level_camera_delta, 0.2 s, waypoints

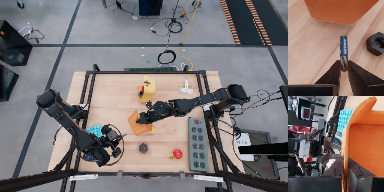R -40 711 164, -86 48 -18, 43 86 27, 2. L -150 803 89, 59 76 28, 55 -12 -83, 9. Camera 924, -1 91 41, 100 1 0

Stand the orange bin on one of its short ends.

R496508505494505503498 L499496507510503490491
